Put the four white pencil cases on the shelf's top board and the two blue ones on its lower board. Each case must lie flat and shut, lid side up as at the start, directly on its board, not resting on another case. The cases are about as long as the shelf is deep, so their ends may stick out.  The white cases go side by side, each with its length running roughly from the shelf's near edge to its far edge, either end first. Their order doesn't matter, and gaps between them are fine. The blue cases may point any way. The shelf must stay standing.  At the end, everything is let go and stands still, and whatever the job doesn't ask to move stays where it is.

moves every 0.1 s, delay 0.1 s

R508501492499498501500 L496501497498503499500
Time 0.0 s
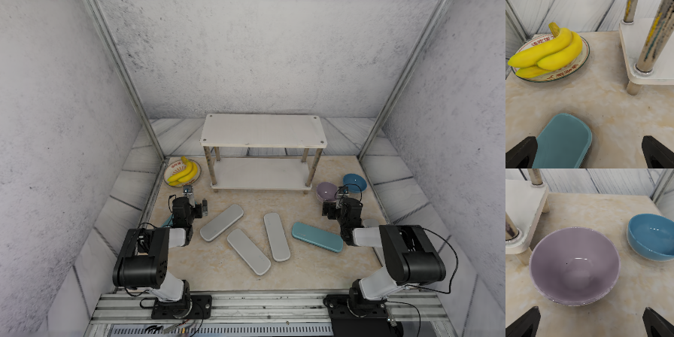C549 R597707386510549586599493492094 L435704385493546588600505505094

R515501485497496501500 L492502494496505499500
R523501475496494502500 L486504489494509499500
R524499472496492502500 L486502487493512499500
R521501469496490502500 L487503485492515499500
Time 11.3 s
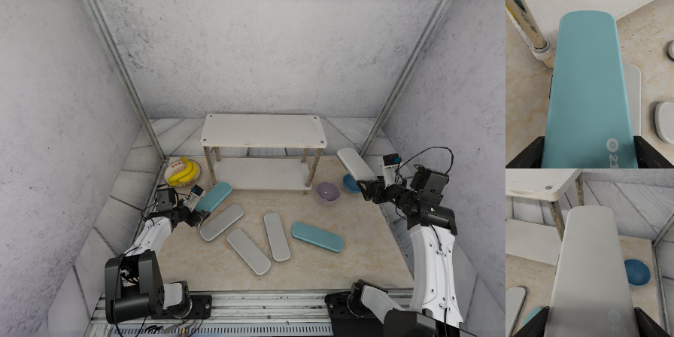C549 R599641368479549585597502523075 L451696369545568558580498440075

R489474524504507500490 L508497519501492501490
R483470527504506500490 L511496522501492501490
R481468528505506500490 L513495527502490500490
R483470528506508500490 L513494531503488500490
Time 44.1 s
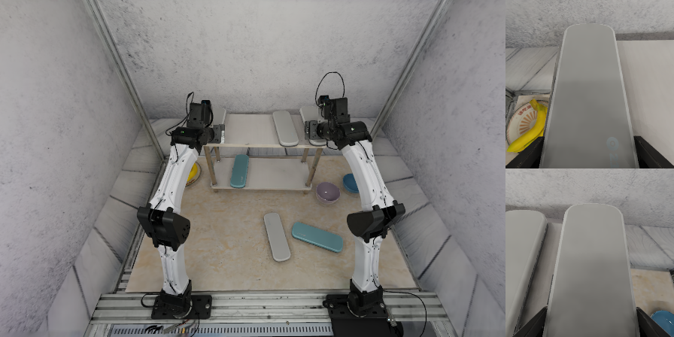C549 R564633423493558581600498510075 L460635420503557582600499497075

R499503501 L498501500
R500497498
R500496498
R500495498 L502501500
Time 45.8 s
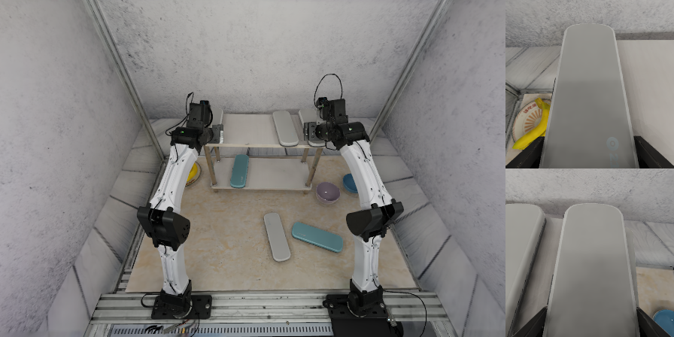C549 R563634424493558581600499510075 L459635420500557582600501499075

R500499500500500500514 L500500500500500499520
R500499500500500500514 L500500500500500499520
R500500500500500500512 L501500500500501499518
R500503500
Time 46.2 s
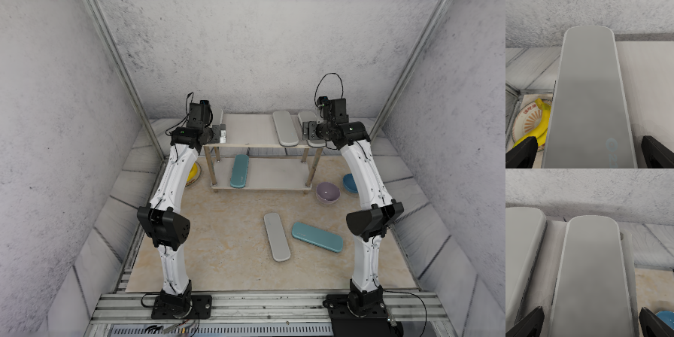C549 R563633424492557582600499510087 L459635420500557582600501499093

R500505501
R500505500
R500495498503500500500 L500489496504500500500
R500485495506500501500 L500478492508500500500
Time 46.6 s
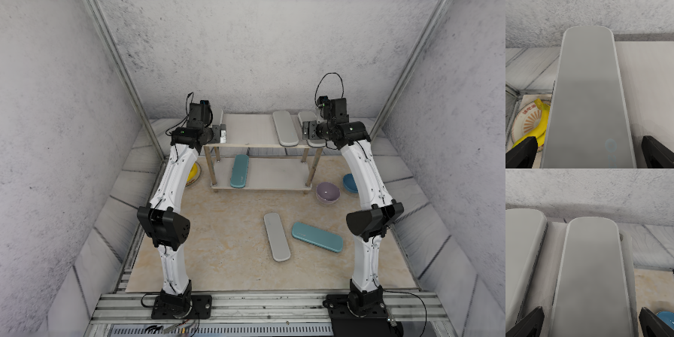C549 R563633424492557582600499510087 L459636421501557582600500499093

R501476486510500501507 L499469479511500500500
R503464478513500502507 L498458466514500500500
R504467469512499501500 L502460457512499500500
R503471466510497501500 L507465455511497500500
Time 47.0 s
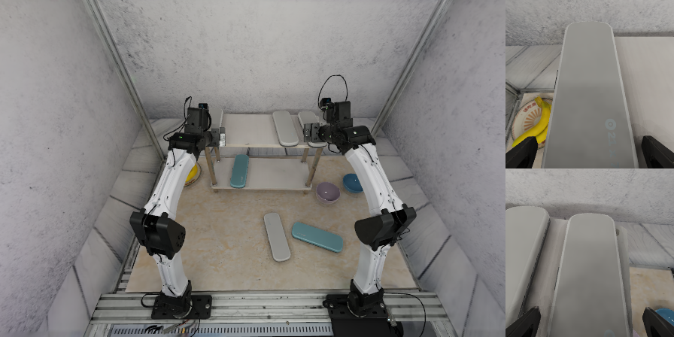C549 R565628416491553585599500510094 L459632413501553585600500498093

R503487466505493500500 L513483459506494500500
R503501467500489499500 L515502464500492500500
R503514470496484498500 L517514470497490500500
R504522472494481497500 L516519472496489500500
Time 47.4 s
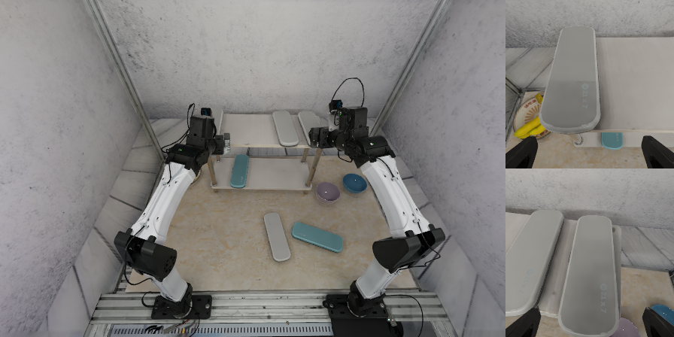C549 R566625404484551585598501517094 L467631401500551586600500500093

R505528474494480497500 L514522471496489501500
R502532475493479496500 L513521471497489501500
R500535477494479496500 L512519471498489500500
R500536479495480496500 L512519473499489500500
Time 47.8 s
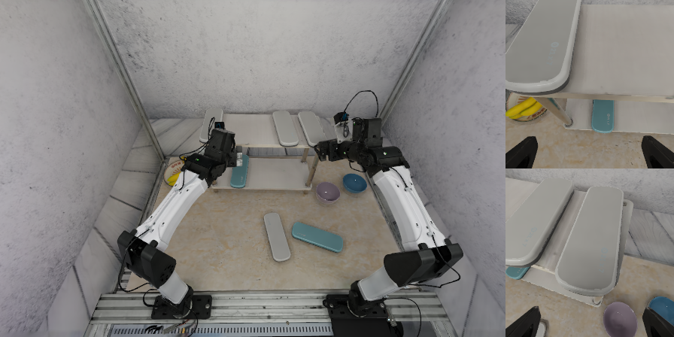C549 R570633396473557578595501532094 L476641393496556583600501505093

R501538479495481497500 L512520473500490500500
R501536480497482497500 L512520474500490500500
R502533481498482497500 L513519476501491500500
R502533481499482497500 L514517477502491499500
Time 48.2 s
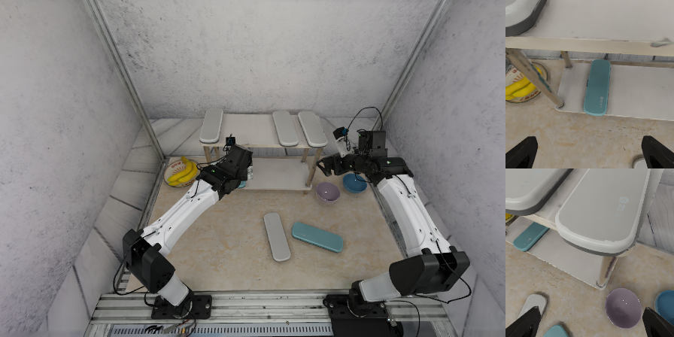C549 R573646389464563568589502545094 L485651386492560580600502509093

R502532481500482498500 L513519477502491499500
R502534480500482498500 L513519478502491500500
R501534479500482498500 L514519478503492500500
R501533479500482498500 L514521479503492500500
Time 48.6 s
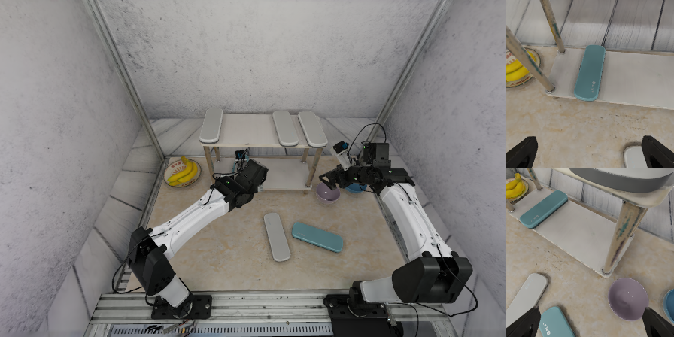C549 R575657382456566561582502557094 L492659378491560579599500512093

R501533478501483499500 L514526479502492501500
R502533477501483499500 L515528480502492502500
R502534476501483499500 L515529480503493502500
R501533476501482500500 L515530479503493502500
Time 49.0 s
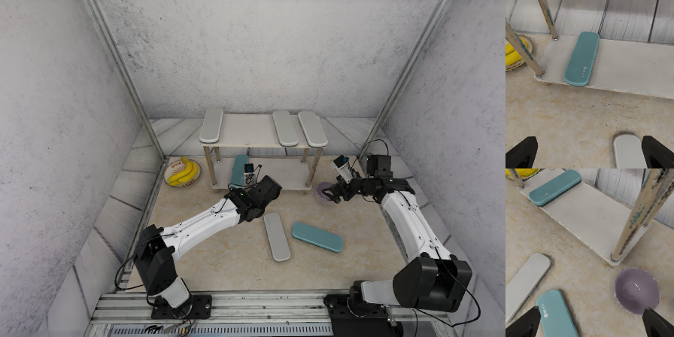C549 R578667376450567554575502566094 L500669370489561579599500514093

R501534475501483500500 L514528479504493502500
R501534474501483500500 L514527480504493502500
R500534473501483500500 L513527480505494503500
R500533473501483501500 L512528479505494503500
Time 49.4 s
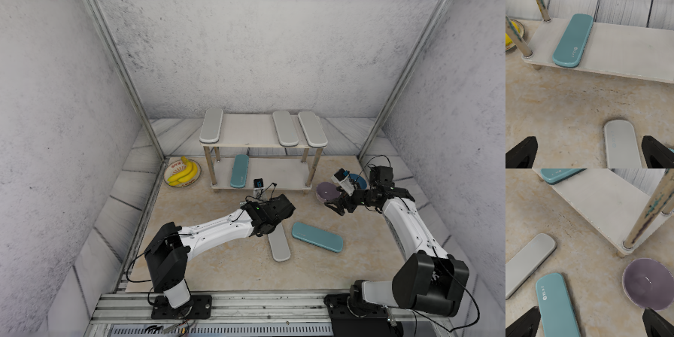C549 R581678370445568548566501575094 L508679363488561579599499515093

R500535471500484501500 L512528479505495504500
R499536470499484502500 L513528479505495503500
R498537469498484502500 L512528479506496504500
R498538469498485503500 L511528479506496504500
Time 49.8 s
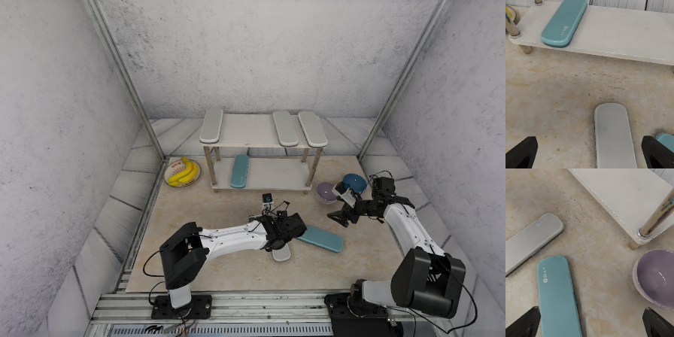C549 R583687363441569543557498582094 L516689355488560579599499516093

R498539469497486504500 L511527479507496504500
R498538469497486504500 L511527480507497504500
R497533472498487504500 L509524481507497504500
R496530473498488505500 L509520483507498504500
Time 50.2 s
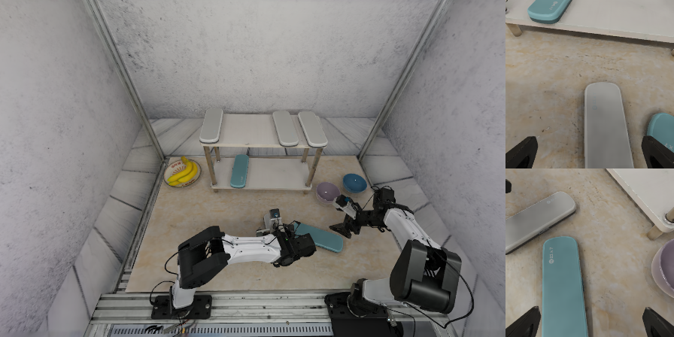C549 R585697357438570536548497588094 L522700348487558580599499516093

R494521478497491505500 L503509491507498504500
R493519479497492506500 L503506493507498504500
R493517479496493506500 L503503494507498503500
R493517479495494506500 L503502495507499504500
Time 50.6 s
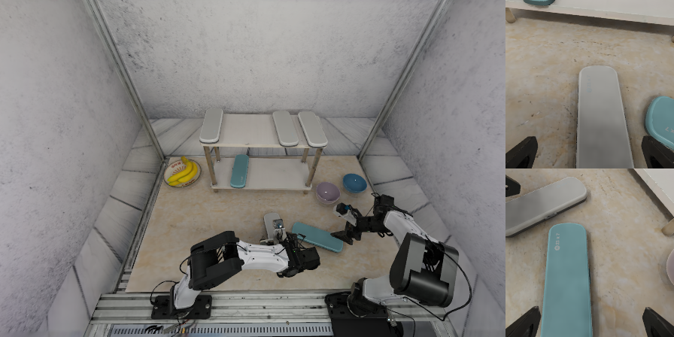C549 R586703354436570533542495591094 L525706344487557581598497517093

R493516480495495506500 L502503494506500505500
R492514481495495506500 L501501495506500505500
R492514481495496507500 L502500496506499505500
R492513482495496507500 L501500497506499505500
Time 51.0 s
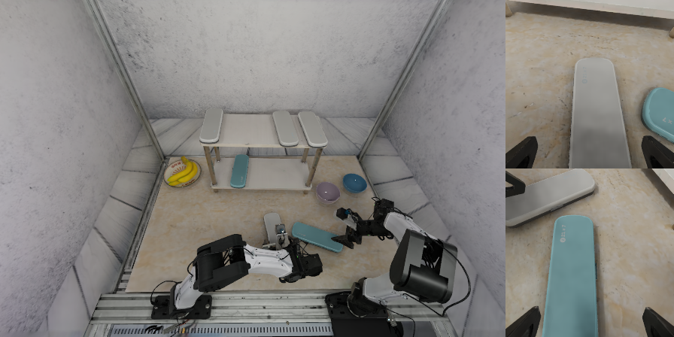C549 R587706351435570531539495592094 L527709341488556582599497517093

R492511483495496507500 L500499498506500505500
R492510484496497506500 L497499498506500506500
R492510483495497507500 L498499497506500507500
R491510483495497507500 L498501497505500507500
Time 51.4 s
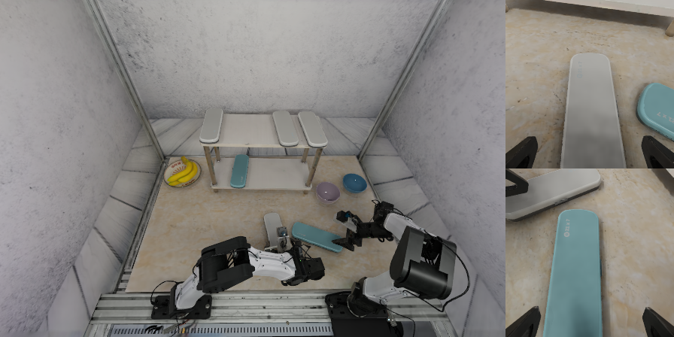C549 R587708350435570530536495593094 L529711340488555583598496517093

R491508485495498507500 L497498498505500507500
R490506486495498507500 L495495500505500507500
R491504487495499507500 L494493502505500507500
R491504488495499507500 L494493502505500507500
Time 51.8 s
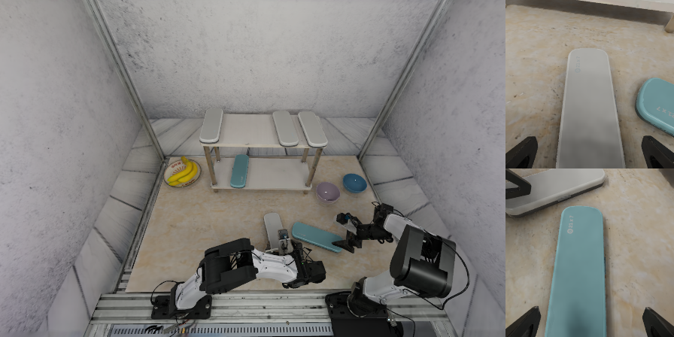C549 R587710349434570529535494593094 L530712339488555583598495517093

R491504488494499507500 L494493502505500507500
R491504488494499507500 L494493502505500507500
R491503488495499506500 L494494501504500507500
R493501490496500505500 L494496500503500506500
